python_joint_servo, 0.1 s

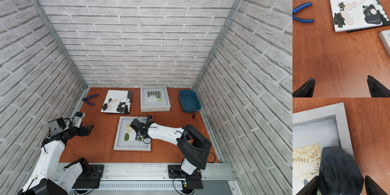R joints 55 98 58 -37 23 66, 246 -70 47, 42 -6 -91, -23 -97 -4, 74. L joints 29 54 31 -30 28 31, 255 351 123, 69 -15 -71, -21 -98 0, 83. Camera -45 -57 802, 63 -1 -78, 0 -100 1
right.servo_j([0.953, 1.719, 1.010, -0.651, 0.400, 1.152])
right.gripper.move(0.074)
left.servo_j([0.501, 0.941, 0.542, -0.516, 0.481, 0.546])
left.gripper.move(0.083)

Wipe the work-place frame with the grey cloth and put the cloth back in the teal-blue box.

right.servo_j([0.999, 1.816, 1.128, -0.743, 0.378, 1.193])
right.gripper.move(0.068)
left.gripper.move(0.082)
